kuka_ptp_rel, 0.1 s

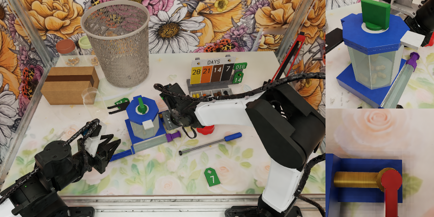R joints 43 105 58 -11 11 17, 339 -41 49, 53 21 -82, 37 -93 1, 28. L joints -41 20 7 -6 -3 -1, 193 145 143, 75 -58 -32, -62 -79 0, 31. Camera -123 -23 721, 60 3 -80, 0 -100 -3

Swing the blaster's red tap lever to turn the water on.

R: PTP_REL {A1 -0.13, A2 -2.58, A3 0.47, A4 -3.20, A5 -0.79, A6 -1.04}
R: GRIP(27.9)
L: GRIP(30.4)
